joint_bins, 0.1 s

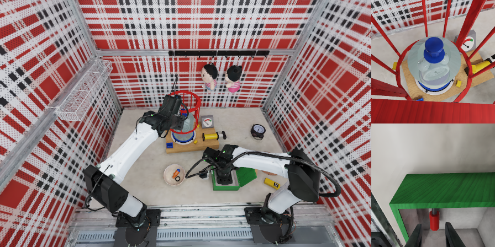R joints 54 92 61 -64 4 -33, 154 -110 63, 0 -12 -99, 100 -3 0, 28. L joints -31 85 90 -49 -11 -9, 367 120 289, 69 -20 -69, -29 -96 -1, 51. Camera -140 91 837, 66 -2 -75, -2 -100 1

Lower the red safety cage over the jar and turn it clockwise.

128 128 128 128 128 128 76 128 125 113 141 128 128 106
